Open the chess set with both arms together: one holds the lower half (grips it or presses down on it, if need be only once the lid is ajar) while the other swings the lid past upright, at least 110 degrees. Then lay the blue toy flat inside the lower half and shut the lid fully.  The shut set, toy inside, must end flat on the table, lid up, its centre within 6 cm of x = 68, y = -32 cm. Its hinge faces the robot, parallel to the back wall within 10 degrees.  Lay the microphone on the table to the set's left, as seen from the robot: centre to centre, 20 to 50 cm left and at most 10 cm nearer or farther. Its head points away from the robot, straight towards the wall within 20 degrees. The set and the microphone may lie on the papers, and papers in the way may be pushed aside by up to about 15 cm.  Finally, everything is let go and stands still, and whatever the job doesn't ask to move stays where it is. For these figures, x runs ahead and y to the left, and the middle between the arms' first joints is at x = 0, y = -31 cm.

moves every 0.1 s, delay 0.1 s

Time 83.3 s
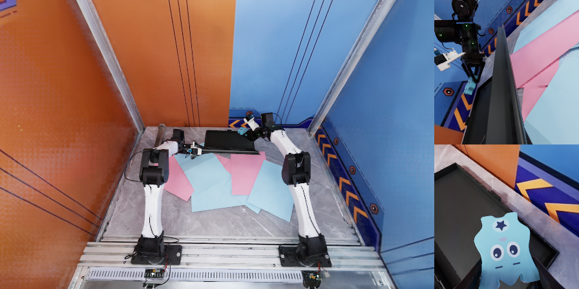C549 R545701447450566556573499568050 L488696408599516502490568428017

R500550496495500498500 L500498500
R500541497496500499500 L500498499
R499533498497500499500 L500498499
R499527497497500499514 L500498499
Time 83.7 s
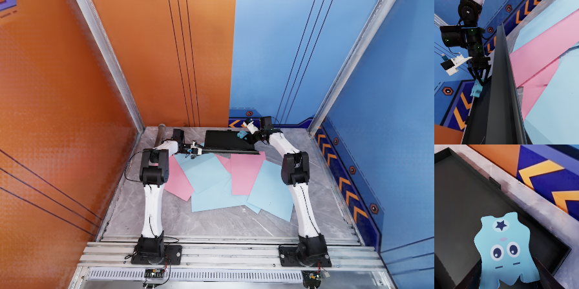C549 R545708447450568555574500568050 L488696408599517502490568428017

R499525497497500499513 L500498499
R499526496497500499507 L500498499
R500527496496500499500 L500498499
R500525495496500499500 L500498499
